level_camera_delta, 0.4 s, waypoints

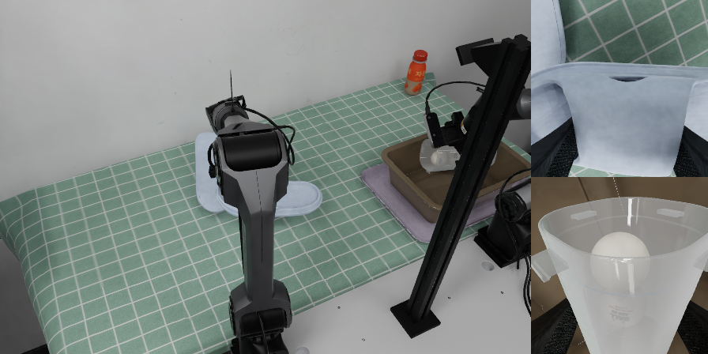R 456 787 904, 5 91 42, -12 -41 91, 75. L -37 765 764, 17 98 10, 98 -17 -4, 66. Camera 872, 0 69 72, 100 0 0

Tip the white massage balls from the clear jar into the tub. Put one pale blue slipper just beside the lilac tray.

R507505497504503458459 L547510491497542504460
